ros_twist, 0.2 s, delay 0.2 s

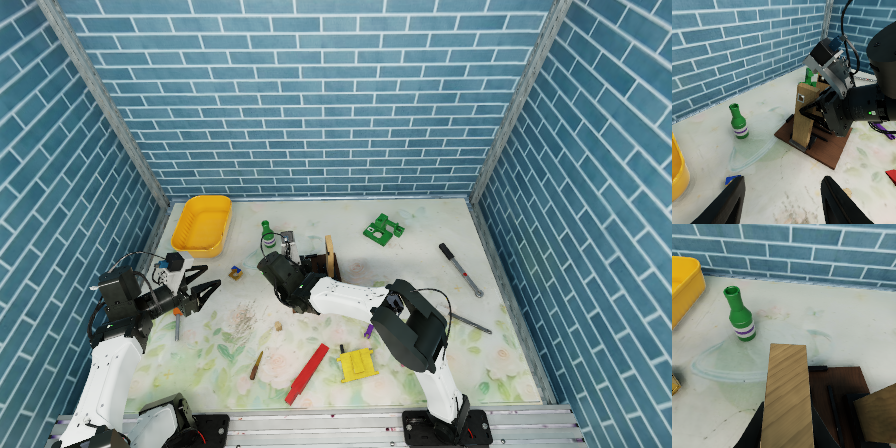R 394 67 134, 85 11 -51, 15 -99 3, 24. L 288 249 226, 68 -69 -27, -71 -70 1, 55. Camera -126 -45 914, 64 -1 -77, -2 -100 0

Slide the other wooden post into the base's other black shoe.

right_twist: {linear: {x: -0.001, y: -0.002, z: 0.000}, angular: {x: 0.00, y: 0.00, z: 0.00}}
right_gripper: {position: 0.023}
left_twist: {linear: {x: 0.000, y: 0.000, z: 0.000}, angular: {x: 0.00, y: 0.00, z: 0.00}}
left_gripper: {position: 0.056}
